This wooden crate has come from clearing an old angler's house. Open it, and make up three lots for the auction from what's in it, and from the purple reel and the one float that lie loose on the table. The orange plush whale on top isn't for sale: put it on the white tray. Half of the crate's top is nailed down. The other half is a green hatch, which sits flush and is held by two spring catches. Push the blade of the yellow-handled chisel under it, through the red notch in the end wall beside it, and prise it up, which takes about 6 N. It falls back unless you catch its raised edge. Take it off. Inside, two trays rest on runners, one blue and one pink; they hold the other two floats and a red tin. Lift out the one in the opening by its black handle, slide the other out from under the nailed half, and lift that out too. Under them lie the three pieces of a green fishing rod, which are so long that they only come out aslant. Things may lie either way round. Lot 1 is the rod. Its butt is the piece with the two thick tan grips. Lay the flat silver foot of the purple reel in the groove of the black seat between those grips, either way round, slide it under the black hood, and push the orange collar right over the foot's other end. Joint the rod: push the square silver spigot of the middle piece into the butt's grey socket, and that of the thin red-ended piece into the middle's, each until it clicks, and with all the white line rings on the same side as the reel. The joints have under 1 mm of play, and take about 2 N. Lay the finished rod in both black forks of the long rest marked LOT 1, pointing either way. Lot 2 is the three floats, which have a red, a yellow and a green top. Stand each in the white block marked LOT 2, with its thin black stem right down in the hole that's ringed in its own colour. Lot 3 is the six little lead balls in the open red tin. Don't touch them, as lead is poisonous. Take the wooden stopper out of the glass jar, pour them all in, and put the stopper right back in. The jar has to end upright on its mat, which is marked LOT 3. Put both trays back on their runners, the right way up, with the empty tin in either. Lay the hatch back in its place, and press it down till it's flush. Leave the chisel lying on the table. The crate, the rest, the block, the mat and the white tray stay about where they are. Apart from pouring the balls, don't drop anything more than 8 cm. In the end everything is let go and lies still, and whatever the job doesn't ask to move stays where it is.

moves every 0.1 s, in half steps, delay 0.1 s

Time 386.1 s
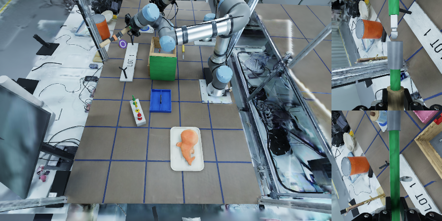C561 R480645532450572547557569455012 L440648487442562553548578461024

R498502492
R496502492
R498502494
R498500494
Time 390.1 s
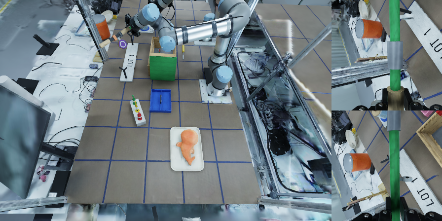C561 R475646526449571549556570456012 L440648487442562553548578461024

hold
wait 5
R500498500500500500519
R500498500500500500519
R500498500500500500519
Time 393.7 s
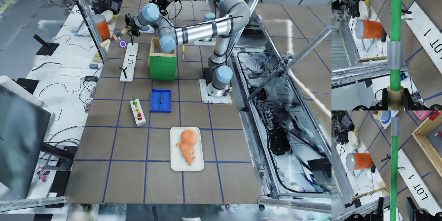C561 R484634517449571549556570456031 L440649487443562553549578461024

L499518472505490470490
L501524464507486462490
L507528458507484454490
L513530452509480446490
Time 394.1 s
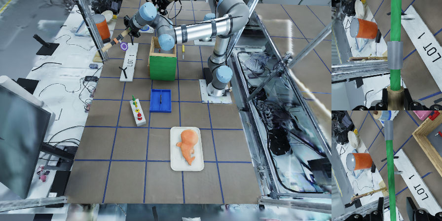C561 R484634518449571549556570456031 L440651484448567552559573465024

L523532447508480440490
L533530445508478434490
L545526445508476430490
L559522446508476428490
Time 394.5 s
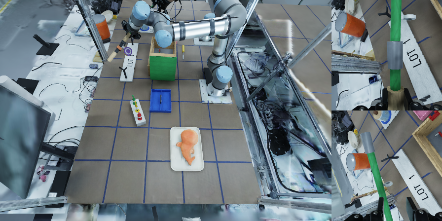C561 R484634518449571549556570456031 L443654478461577551577557472024

L571514448508474426490
L581508450508474426490
L589500454508476426490
L595492457506476426490
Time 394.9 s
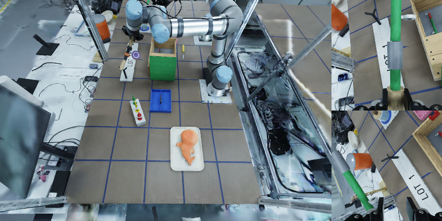C561 R484633518449571549556570456031 L450656472481584551593532483024

L599484463506478428490
L601476467506480432490
L599472471504482436490
L593468476504484442490
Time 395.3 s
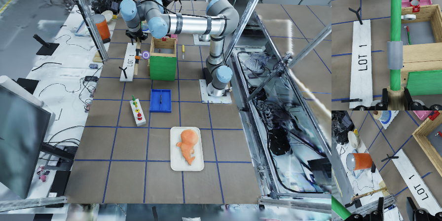C561 R484633518449571549556570456031 L462655468502585552600503493024

L585468480503486448490
L574468484503488456490
L560472488503490466490
L544480493501494474490
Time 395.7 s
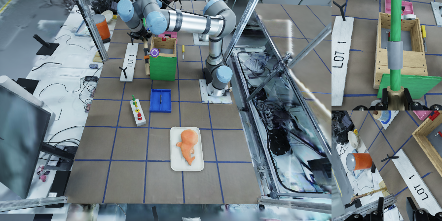C561 R484634518449571549556570456031 L472651465517582554598481498024

L528486495502496484490
L516494498500498490490
L508496498
L504500498
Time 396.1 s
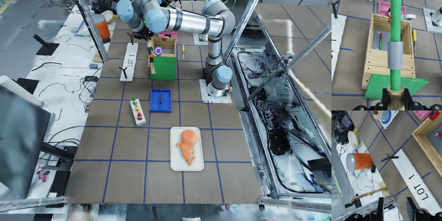C561 R484634517449571549556570456031 L477649464523580555596473500024

hold
hold
hold
L508506498502498494490
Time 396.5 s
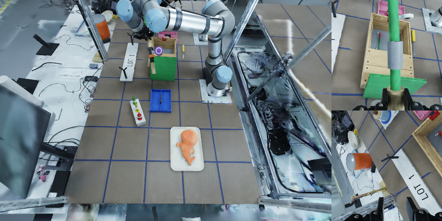C561 R484634517449571549556570456031 L477649464523580555596472501024

L530520491501494480490
L564538484505490456490
L605554477506486428490
L641556470507482402490
L669544467509482380490
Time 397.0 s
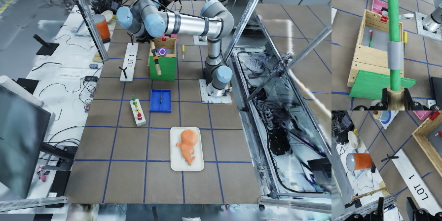C561 R484634517449571549556570456031 L484653462534575557590457504024

L683518465510482366490
L681488463512486362490
L663458464514490364490
L637438464515496376490
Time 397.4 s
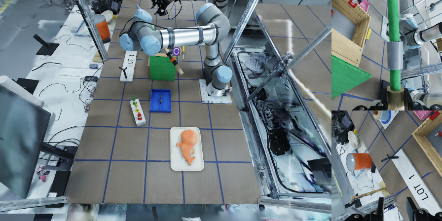C561 R484634517449571549556570456031 L505657458562546563555417507024

L605432465515498394490
L571440472514500420490
L544458481509500448490
L524474489505500470490
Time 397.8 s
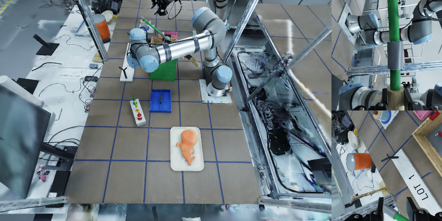C561 R484634517449571549556570456031 L519650454574510566512401502024

L512486494504500484490
L506494498502500492490
L502498500
L502500500
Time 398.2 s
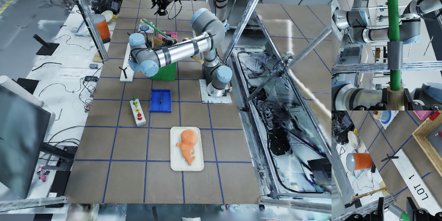C561 R484634517449571549556570456031 L521647453575502566502400500024

hold
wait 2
R500502502498502500500
R502514506492510502500
R504530514482520506500
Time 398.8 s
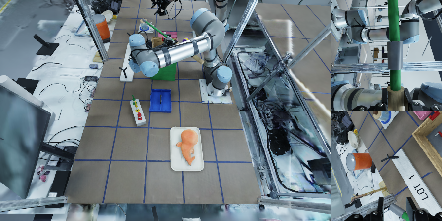C561 R484634517449571549556570456031 L521647453575501566501400500024

R509550524470532511500
R513568534458546515500
R519586544450558517500
R525602549442570520500
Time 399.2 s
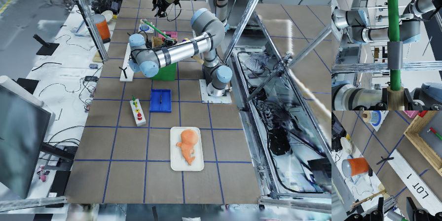C561 R485639520452574547547567442031 L521647453575501566502400500024

R533616555439578520500
R542624559435584522500
R548630563435588520500
R554630563437590520500
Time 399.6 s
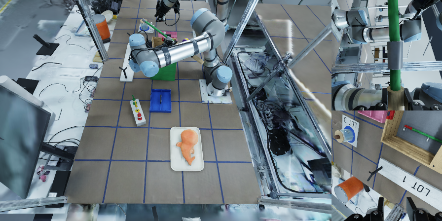C561 R489653526459582541520552417031 L521647453575501566502400500024

R558624560440588518500
R557616554446582515500
R553602549452572511500
R547584539462560509500
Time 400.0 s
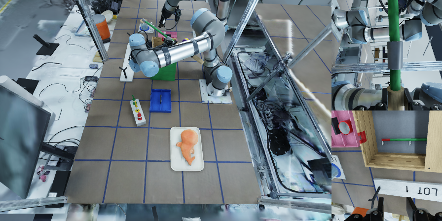C561 R495668533466588533483529406031 L521647453575501566502400500024

R535562529472544507500
R523540519482530504500
R512522512490516502500
R506510506494508502500
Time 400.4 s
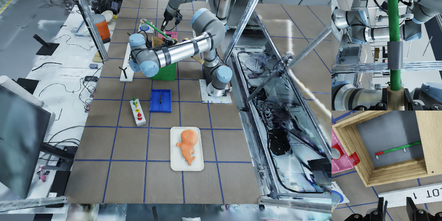C561 R500676537470591528463516408031 L521647453575501566502400500024

R502504504
hold
hold
hold
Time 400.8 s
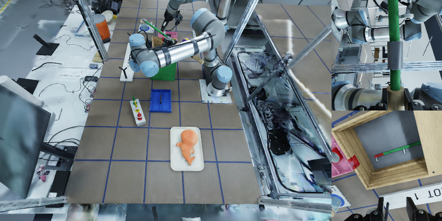C561 R501677537470591527461514409031 L521647453575501566502400500024

hold
R500504500498504500500
R498516496494512500500
R494536494486524502500
R490560490478538503500
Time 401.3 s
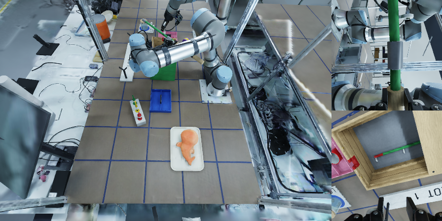C561 R500678538470592526459513410031 L521647453575501566502400500024

R486584486470554503500
R484604484462568503500
R484618484456580503500
R484628484452590503500
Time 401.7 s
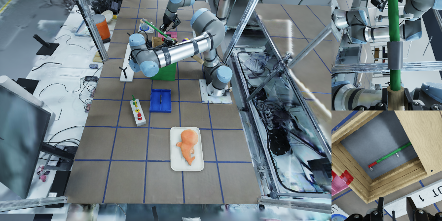C561 R499686536474594521441502419031 L521647453575501566502400500024

R486632484450596501500
R488634484450598499500
R490628486452598497500
R492620488454594495500
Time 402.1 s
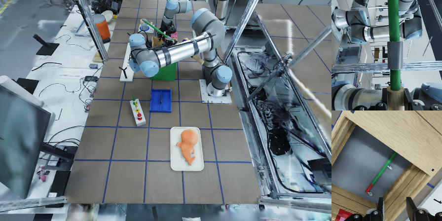C561 R497702534479597510415487449031 L521647453575501566502400500024

R496610490458588493500
R498594492464578493500
R500578494470564493500
R500558496480548495500
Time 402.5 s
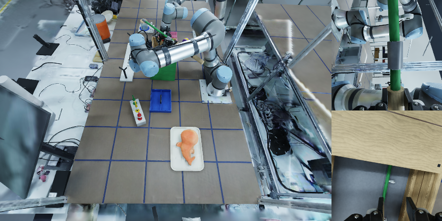C561 R496715533482598500403482486031 L521647453575501566502400500024

R500538498486530496500
R500524498492518496500
R500514500496508498500
R500508500
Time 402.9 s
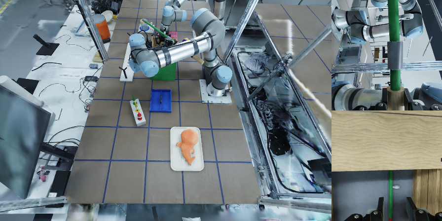C561 R496720533484599495401484503031 L521647453575501566502400500024

R500506500
R500504500
hold
hold
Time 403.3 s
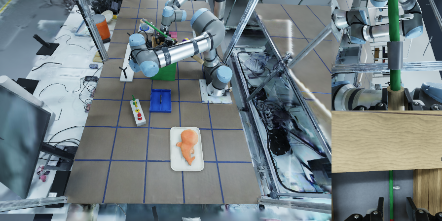C561 R496720533484599495401484504031 L521647453575501566502400500024

hold
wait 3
R498510498
R494522498
R492532498
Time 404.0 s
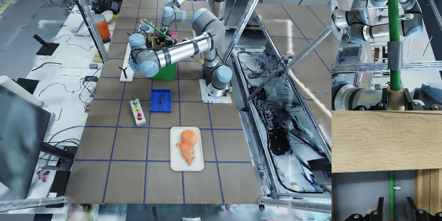C561 R496721533484599495401484504031 L521647453575501566502400500024

R490542498
R490546500
R490546500
R490548500
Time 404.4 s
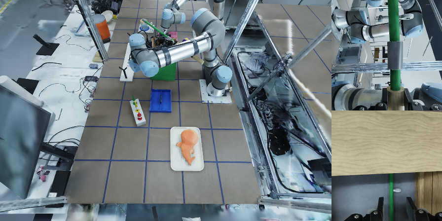C561 R495725532484599495401484504031 L521647453575501566502400500024

R492548500
R492550498
R492550498
R492550498
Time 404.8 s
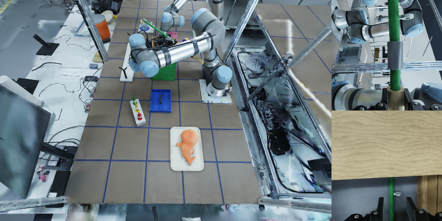C561 R494731532484599495401484504031 L521647453575501566502400500024

R492550498
R494548498
R494542500
R496538500
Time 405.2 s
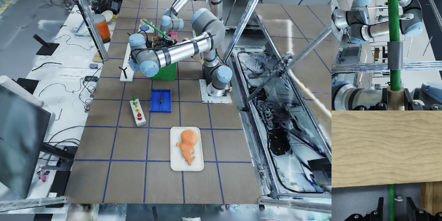C561 R493737532484599495401484504031 L521647453575501566502400500024

R496536500
R496534500
R496532500
R496530500
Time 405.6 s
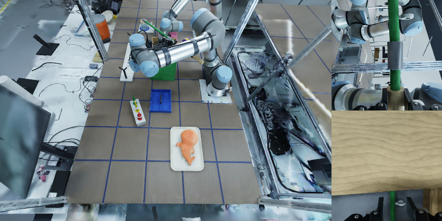C561 R492741532484599495401484504031 L521647453575501566502400500024

R496526498
R496524498
R498522498
R498520500
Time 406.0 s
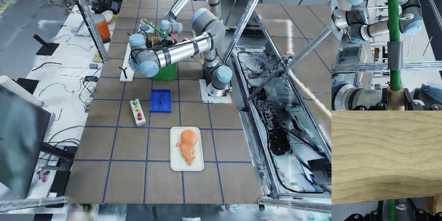C561 R492744532484599495401484504031 L521647453575501566502400500024

R498518500
R498514500
R498512500
R498512500
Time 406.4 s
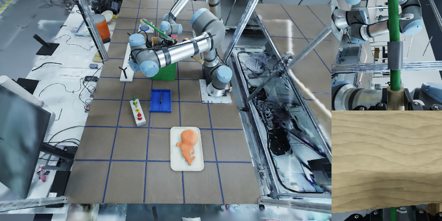C561 R491746532484599495401484504031 L521647453575501566502400500024

R500512500
R500510500
R500510500
R500510500
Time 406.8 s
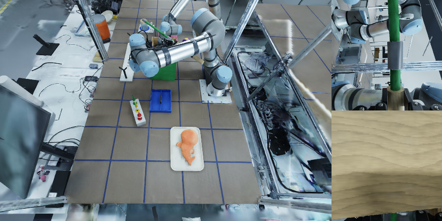C561 R491748531484599495401484504031 L521647453575501566502400500024

R500510500
R500510500
R500510500
R500508500
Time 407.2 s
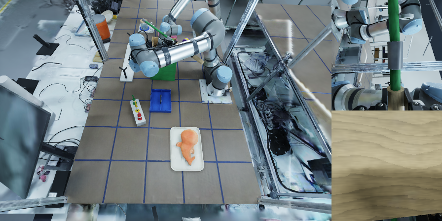C561 R491749531484599495401484504031 L521647453575501566502400500024

R500508500
R498508500
R498508500
R498508500
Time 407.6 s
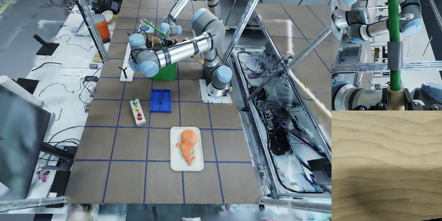C561 R491750531484599495401484504031 L521647453575501566502400500024

R498508500
R500506500
hold
hold
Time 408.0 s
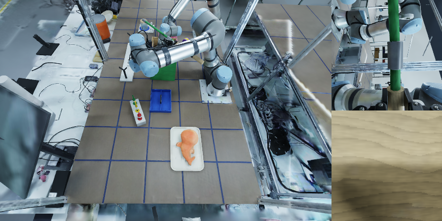C561 R491750531484599495401484504031 L521647453575501566502400500024

hold
hold
R500500500500502500468
R500500500500502500468
R500500500500502500468
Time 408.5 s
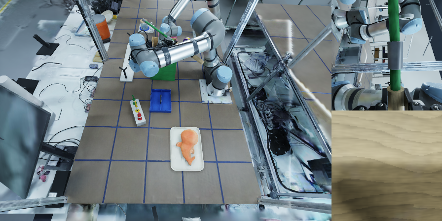C561 R491751531484599495401484504031 L521647453575501566502400500024

hold
R500500500500500500479
R500500500500500500491
R500500500500500500491
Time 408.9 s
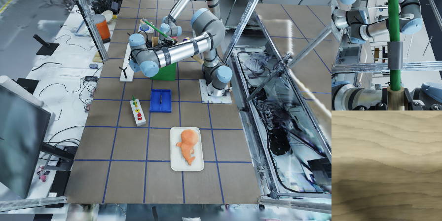C561 R491751531484599495401484505009 L521647453575501566502400500024

R500500500500500500491
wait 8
R502488504504500500491
R502474508506500500491
R504464510510500500491
R504454508514500500491
R506446506522500499491
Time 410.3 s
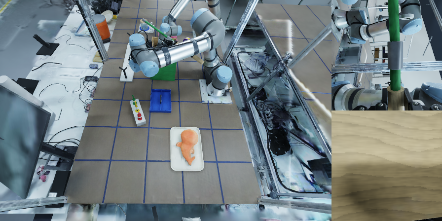C561 R491749532485599497401485504009 L521647453575501566502400500024

R508440502532500499491
R510430500540500499491
R512422498548500499491
R512422502546500499491
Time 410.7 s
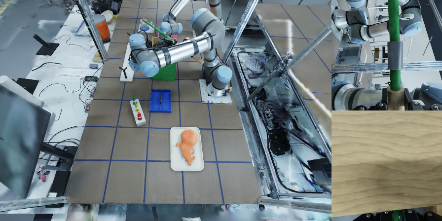C561 R492743533485598509401485503009 L521647453575501566502400500024

R512426506542500499491
R511438520532498499491
R509446534524498499491
R505456540516498500491
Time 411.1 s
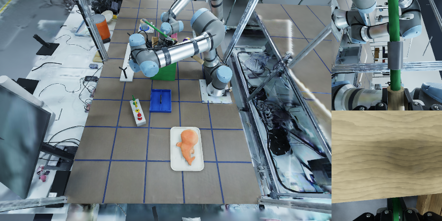C561 R494734534486595527401486500009 L521647453575501566502400500024

R503460544510500500491
R501466544
R501472546
R501474546
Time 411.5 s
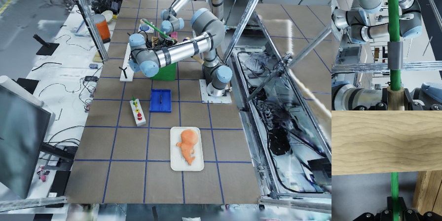C561 R494730539486594531401486499009 L521647453575501566502400500024

R501474546
R501478542
R501478542
R501478542
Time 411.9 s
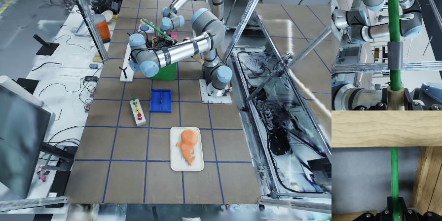C561 R495727544487594532401486499009 L521647453575501566502400500024

R501476542502500502491
R501476544
R501476544
R501476546
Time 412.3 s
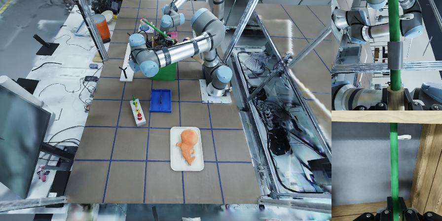C561 R495725549486594533401486499009 L521647453575501566502400500024

R501476546
R501478540
R501468552
R502460564
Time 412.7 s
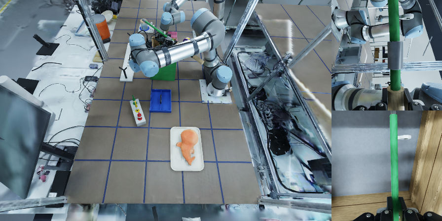C561 R495722554486593533401486499009 L521647453575501566502400500024

R502444566496500500491
R504430566492500500491
R504404560482500502491
R501382554472498503491
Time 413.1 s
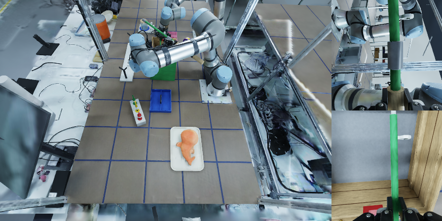C561 R495716562486594532401486499009 L521647453575501566502400500024

R487370542466492511491
R473364533460488519491
R452378515463480531491
R438394500465476539491
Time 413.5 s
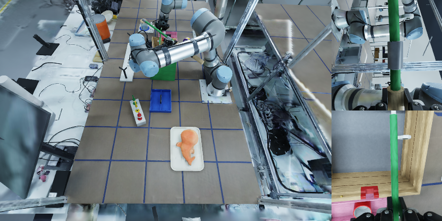C561 R494702567482597519402482499009 L521647453575501566502400500024

R426410488467472547491
R419420480471470551491
R417426476471470553491
R415428474473468553491
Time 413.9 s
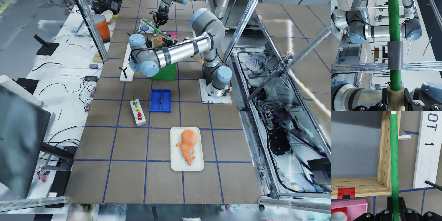C561 R485691566464593502407464492009 L521647453575501566502400500024

R415428474473468553491
R415428474473468553491
R417428474473468553491
R417428472473470553491
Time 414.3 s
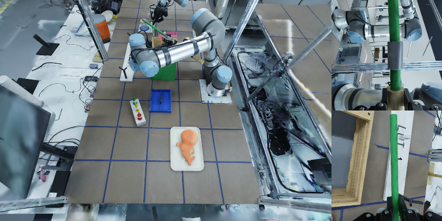C561 R475683563445583486419444486009 L521647453575501566502400500024

R417430472473470553491
R417430472473470553491
R417430472473468553491
R419430474473468553491
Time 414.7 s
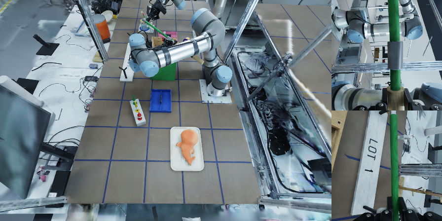C561 R465674560432566469435426484009 L521647453575501566502400500024

R419430474473468553491
R421430474473468553491
R419428474473468553491
R419428474473470555491
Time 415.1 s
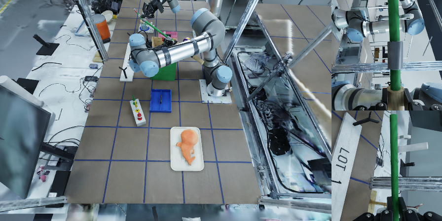C561 R455666556425546453455412486009 L521647453575501566502400500024

R421428474473470553491
R421430474473470553491
R425434474475470551491
R429438476477472549491
